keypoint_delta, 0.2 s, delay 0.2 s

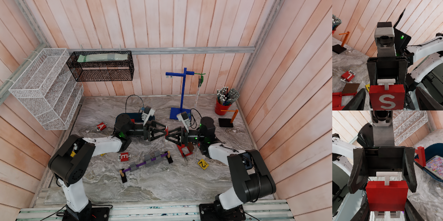R 10 676 405, -100 6 5, 8 62 78, 45. L -9 652 419, 100 -5 -5, -7 -61 -79, 71. Camera 893, 0 77 64, 100 0 0

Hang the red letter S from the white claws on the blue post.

R500500500500503504500497496 L502505503500498496500504503
